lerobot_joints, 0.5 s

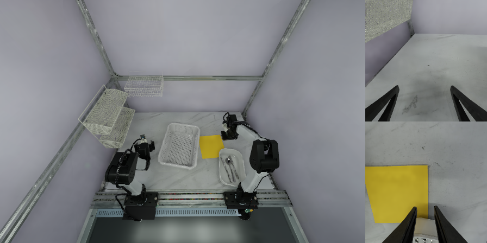R joints 3 104 77 -49 0 -2, 392 -280 87, 25 2 -97, 10 -100 1, 34. L joints -2 93 17 51 -20 -2, 365 347 69, 86 31 -40, 29 -95 -11, 94. Camera -128 59 900, 65 -1 -76, -1 -100 1
{"right_j1.pos": 3.4, "right_j2.pos": 103.9, "right_j3.pos": 77.0, "right_j4.pos": -48.6, "right_j5.pos": 0.0, "right_j6.pos": -2.0, "right_grip.pos": 36, "left_j1.pos": -1.7, "left_j2.pos": 92.8, "left_j3.pos": 17.1, "left_j4.pos": 50.9, "left_j5.pos": -20.2, "left_j6.pos": -1.6, "left_grip.pos": 100}

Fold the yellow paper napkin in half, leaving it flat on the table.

{"right_j1.pos": 2.9, "right_j2.pos": 111.8, "right_j3.pos": 69.5, "right_j4.pos": -33.5, "right_j5.pos": -0.3, "right_j6.pos": -2.6, "right_grip.pos": 35, "left_j1.pos": -1.7, "left_j2.pos": 92.8, "left_j3.pos": 17.1, "left_j4.pos": 50.9, "left_j5.pos": -20.2, "left_j6.pos": -1.6, "left_grip.pos": 100}
